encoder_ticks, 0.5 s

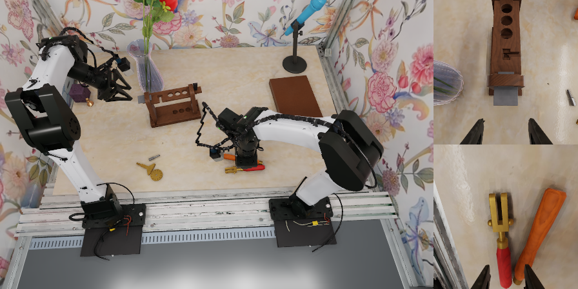R joints 47 85 50 -55 -1 -41, 153 -130 55, -1 0 -100, 100 -3 -1, 33. L joints 9 112 100 -79 39 88, 376 256 176, 10 -63 -77, -98 -18 2, 47. Camera -191 -34 829, 47 -1 -88, -4 -100 -1
2584,3014,2612,1420,2039,1587,33,2146,3321,3188,1148,2497,3054,47

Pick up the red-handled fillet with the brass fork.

2614,3057,2595,1456,2057,1584,34,2146,3321,3188,1148,2497,3054,48
